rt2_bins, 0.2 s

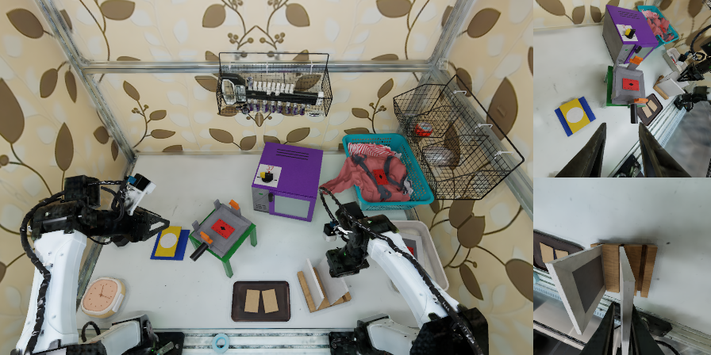R 168 -227 116, -4 22 -98, 27 -94 -22, 16. L 242 240 283, 41 -61 -67, -56 -75 34, 40. Camera -123 -40 907, 63 1 -78, 0 -100 -1

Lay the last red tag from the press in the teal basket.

0 125 136 127 113 125 132 211 128 128 128 128 128 128 147
